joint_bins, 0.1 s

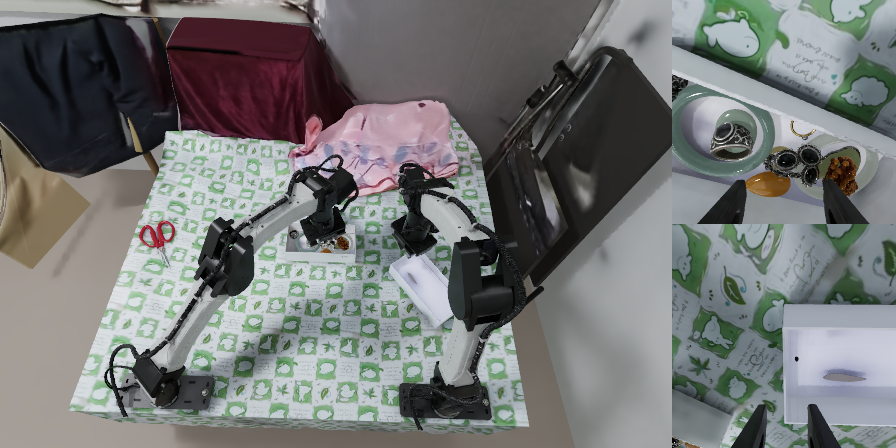R joints 11 108 83 -65 0 66, 344 -239 79, 0 1 -100, -82 -58 -1, 27. L joints -41 145 136 -75 0 -66, 388 -26 45, 8 -7 -99, 42 -90 9, 50. Camera -148 -49 932, 55 0 -83, 3 -100 3

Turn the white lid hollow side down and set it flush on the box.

128 130 123 132 128 128 70 127 126 135 124 126 128 132
